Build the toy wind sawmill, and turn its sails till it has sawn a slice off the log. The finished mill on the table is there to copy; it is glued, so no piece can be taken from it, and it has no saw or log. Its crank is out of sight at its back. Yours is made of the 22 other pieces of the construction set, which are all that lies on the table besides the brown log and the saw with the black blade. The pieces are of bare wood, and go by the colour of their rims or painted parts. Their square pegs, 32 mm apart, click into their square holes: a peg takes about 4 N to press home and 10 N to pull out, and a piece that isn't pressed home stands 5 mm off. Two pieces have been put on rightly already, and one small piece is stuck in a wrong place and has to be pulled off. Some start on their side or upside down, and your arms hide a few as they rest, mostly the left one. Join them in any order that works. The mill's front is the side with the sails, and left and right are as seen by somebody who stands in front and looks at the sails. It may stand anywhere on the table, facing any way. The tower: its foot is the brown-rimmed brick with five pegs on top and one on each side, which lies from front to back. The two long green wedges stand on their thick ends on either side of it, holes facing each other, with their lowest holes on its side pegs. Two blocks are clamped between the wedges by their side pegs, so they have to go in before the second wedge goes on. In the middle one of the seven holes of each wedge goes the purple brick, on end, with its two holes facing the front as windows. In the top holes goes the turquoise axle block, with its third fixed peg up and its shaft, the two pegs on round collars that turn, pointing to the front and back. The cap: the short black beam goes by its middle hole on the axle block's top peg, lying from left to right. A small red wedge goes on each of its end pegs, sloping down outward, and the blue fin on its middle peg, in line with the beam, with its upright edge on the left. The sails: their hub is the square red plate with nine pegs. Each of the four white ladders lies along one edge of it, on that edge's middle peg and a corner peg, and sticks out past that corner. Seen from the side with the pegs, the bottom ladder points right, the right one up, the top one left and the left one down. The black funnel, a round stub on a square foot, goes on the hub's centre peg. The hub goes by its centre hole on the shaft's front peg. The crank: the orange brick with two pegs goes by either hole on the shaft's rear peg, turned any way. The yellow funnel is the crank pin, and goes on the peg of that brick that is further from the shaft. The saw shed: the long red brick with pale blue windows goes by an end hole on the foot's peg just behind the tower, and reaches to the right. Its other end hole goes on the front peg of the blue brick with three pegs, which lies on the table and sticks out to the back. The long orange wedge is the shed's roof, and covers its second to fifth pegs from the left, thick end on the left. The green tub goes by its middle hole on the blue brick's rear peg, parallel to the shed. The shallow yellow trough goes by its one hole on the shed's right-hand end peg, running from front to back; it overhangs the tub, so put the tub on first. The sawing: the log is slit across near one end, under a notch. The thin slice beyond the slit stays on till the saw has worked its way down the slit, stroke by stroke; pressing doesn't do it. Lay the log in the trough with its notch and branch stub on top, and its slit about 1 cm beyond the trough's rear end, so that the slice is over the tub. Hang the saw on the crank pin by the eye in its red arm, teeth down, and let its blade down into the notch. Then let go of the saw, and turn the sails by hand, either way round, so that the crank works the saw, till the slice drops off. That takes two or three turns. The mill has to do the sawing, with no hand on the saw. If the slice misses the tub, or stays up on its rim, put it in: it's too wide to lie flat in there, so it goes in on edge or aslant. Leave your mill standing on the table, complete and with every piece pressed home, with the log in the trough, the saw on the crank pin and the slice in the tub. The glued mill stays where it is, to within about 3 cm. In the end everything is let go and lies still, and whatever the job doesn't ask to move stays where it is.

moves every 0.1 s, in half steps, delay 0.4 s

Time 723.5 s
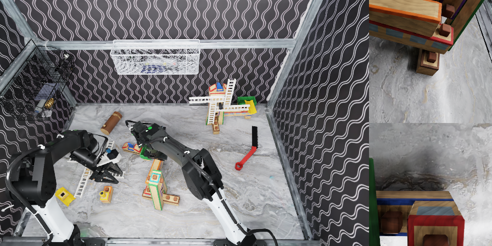C552 R468713369508597525598497481032 L430700336577557472490467406045

R498486499
R500490500
R500494500
hold
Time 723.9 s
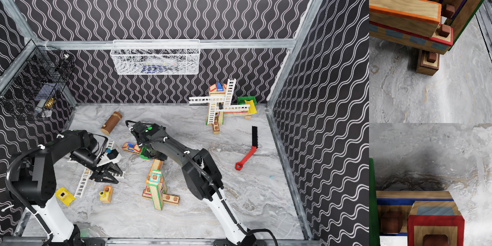C552 R468713369508597525598497481032 L430700336577557472490467406045

hold
R502504501
hold
hold
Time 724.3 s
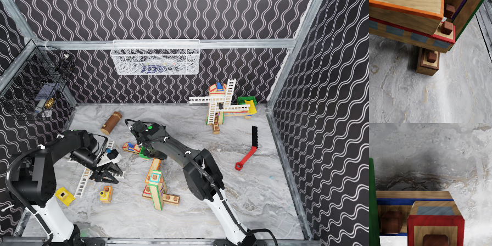C552 R468711369507596526598498481032 L430700336577557472490467406045

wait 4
R504504501
R508504500
R512504501
R516502502
R515494504
R514488504503500505490
R511486507503500505490
R508484508
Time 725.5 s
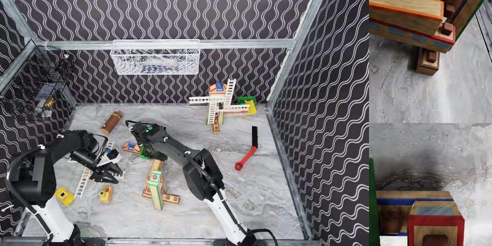C552 R469713368508597525598497481032 L430700336577557472490467406045

R504488509
R502490507
R502490507
R503490505
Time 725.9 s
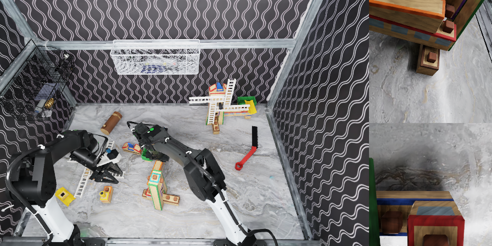C552 R470713367508597525598497481032 L430700336577557472490467406045

R503492505
R503492505
R501496502
hold
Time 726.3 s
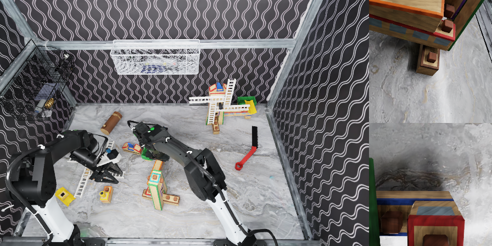C552 R470712368507597525598498481032 L430700336577557472490467406045

hold
R501504498
hold
hold
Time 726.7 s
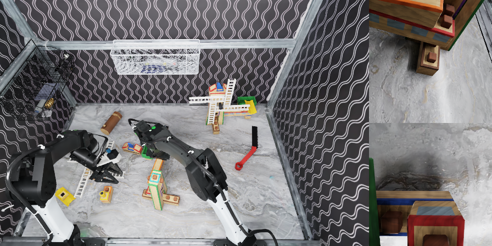C552 R471711369506596526598499481032 L430700336577557472490467406045

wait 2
R500502500
R499504502
R499504502
R499506502
R499506502
R501508502
R502510501
R502512501
R502510501
R504508501
R504508501
R506508500
